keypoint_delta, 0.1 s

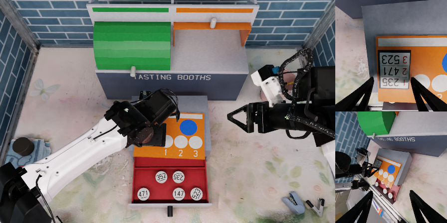R 180 581 285, -63 68 37, 77 52 37, 75. L -69 720 287, 0 95 31, 100 1 -5, 76. Camera 867, -1 89 45, 100 1 0

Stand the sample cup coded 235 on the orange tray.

R500500500497498498503502502 L511480481506494518496495514
